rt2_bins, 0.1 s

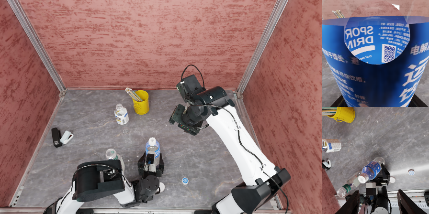R 269 -132 301, 27 28 -92, -33 -87 -36, 54. L 255 -30 73, 99 -11 -10, -11 -99 -1, 64. Camera -121 -62 886, 63 0 -77, 1 -100 1

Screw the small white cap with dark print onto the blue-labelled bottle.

0 122 131 123 122 128 142 102 128 129 129 127 128 129 0
